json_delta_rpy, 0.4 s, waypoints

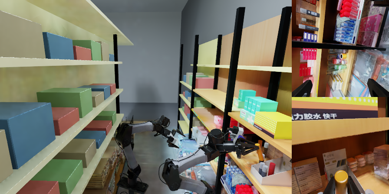R 40 -454 160, -10 -96 25, -99 7 -13, 20. L 224 -53 15, 7 -90 -43, -31 39 -87, 92. Camera -841 -213 574, 91 37 -21, 38 -93 0

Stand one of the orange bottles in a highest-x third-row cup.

{"right": {"position": {"x": -2.0, "y": -18.1, "z": -38.1}, "rotation": {"roll": 5.0, "pitch": 0.3, "yaw": -6.1}, "grip": 0.00}, "left": {"position": {"x": -1.2, "y": 0.1, "z": 0.4}, "rotation": {"roll": 0.5, "pitch": 0.1, "yaw": -0.2}}}
